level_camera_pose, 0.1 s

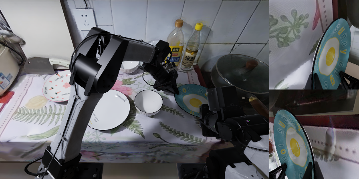R 259 495 275, 17 80 58, -1 59 -81, 6. L 178 508 406, 67 69 -26, 64 -72 -28, 4. Camera 544, -1 77 64, 100 1 0
R565624319517580558499559419006 L545627351567569474564428472004

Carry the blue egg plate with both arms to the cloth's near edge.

R565615320517578561500562421000 L546615353569570479561429466000
